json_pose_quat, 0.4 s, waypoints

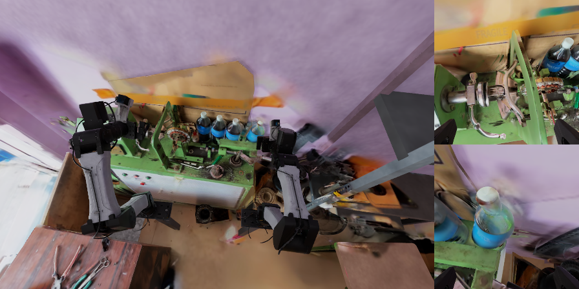R 340 -273 297, 80 9 -60, 11 -99 0, 95. L 264 296 449, 76 -15 -63, -19 -98 1, 95. Camera -149 -46 1033, 51 2 -86, 8 -100 2
{"right": {"position": [0.340, -0.273, 0.297], "rotation": [0.025, -0.893, -0.050, -0.447], "gripper": 0.095}, "left": {"position": [0.264, 0.296, 0.449], "rotation": [0.044, 0.899, -0.087, 0.427], "gripper": 0.095}}

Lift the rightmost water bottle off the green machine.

{"right": {"position": [0.369, -0.256, 0.311], "rotation": [0.043, -0.825, -0.063, -0.560]}, "left": {"position": [0.263, 0.260, 0.464], "rotation": [0.054, 0.875, -0.096, 0.472]}}
